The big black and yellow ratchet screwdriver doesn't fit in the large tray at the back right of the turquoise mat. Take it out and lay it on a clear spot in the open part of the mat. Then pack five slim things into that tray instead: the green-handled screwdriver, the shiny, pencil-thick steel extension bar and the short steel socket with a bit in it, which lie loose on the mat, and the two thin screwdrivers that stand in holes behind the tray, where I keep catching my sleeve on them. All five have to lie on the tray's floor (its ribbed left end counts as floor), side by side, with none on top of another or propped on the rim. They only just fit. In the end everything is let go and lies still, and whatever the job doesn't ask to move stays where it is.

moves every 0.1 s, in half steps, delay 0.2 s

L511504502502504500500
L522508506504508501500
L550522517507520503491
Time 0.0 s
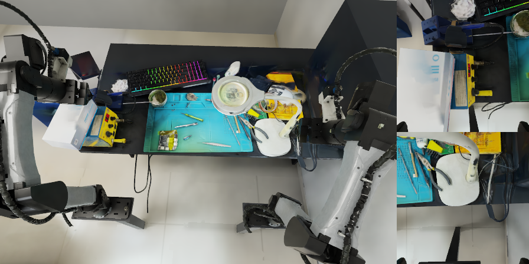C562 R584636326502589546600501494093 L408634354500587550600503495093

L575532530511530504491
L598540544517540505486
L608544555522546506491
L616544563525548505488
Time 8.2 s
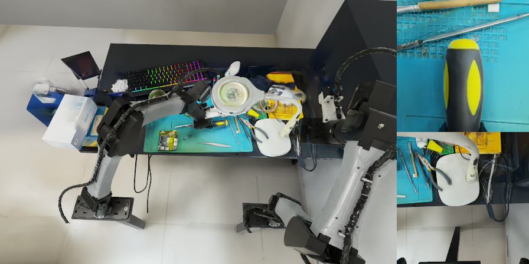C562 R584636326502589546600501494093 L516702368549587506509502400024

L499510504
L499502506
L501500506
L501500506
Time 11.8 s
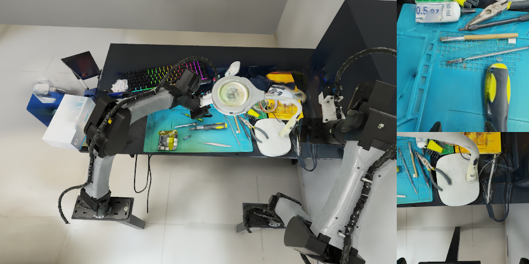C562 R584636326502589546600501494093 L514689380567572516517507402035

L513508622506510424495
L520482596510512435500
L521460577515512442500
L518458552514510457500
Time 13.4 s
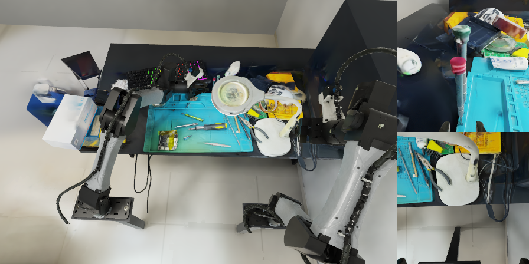C562 R584636326502589546600501494093 L513692411595524518519499402023

hold
hold
hold
L510506500
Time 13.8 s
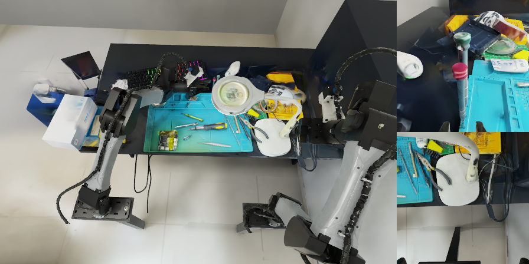C562 R584636326502589546600501494093 L513690411596523518518501402023

L519512503
L531520504
L540534505
L539536503
L538532499
L526522497
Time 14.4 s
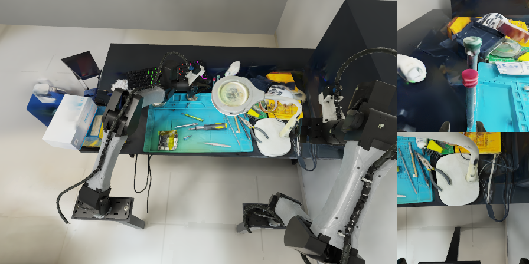C562 R584636326502589546600501494093 L515691413596522518519502402023

L514514499
L506512499498496502495
L506514499499498504495
L506514499499498504494
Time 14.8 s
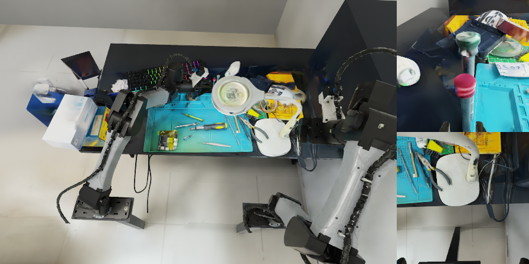C562 R584636326502589546600501494093 L519693413596522518518502402022

L506514497498498502494
L506514497496500503494
L503512495496500503495
L500492498500500500495
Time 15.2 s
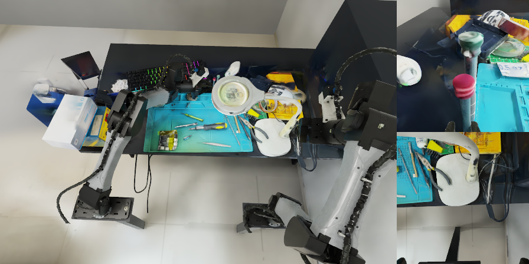C562 R584636326502589546600501494093 L519693413596522519519502402013

L498468500504500499495
L496446501507500497495
L493428505511498496495
L491418506513498493500
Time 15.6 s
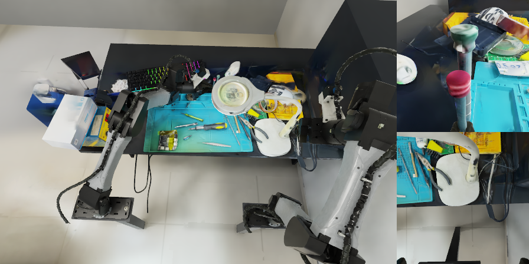C562 R584636326502589546600501494093 L520695413596523518518501402006

L491408506515498493500
L488388502519498492500
L488370500523498492507
L482376491531490500500
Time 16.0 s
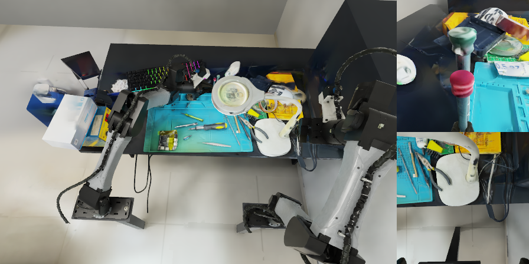C562 R584636326502589546600501494093 L520693412596523518518501402005

L476396482534482510500
L468436470540468527500
L463460466544458540500
L466486462547452554500
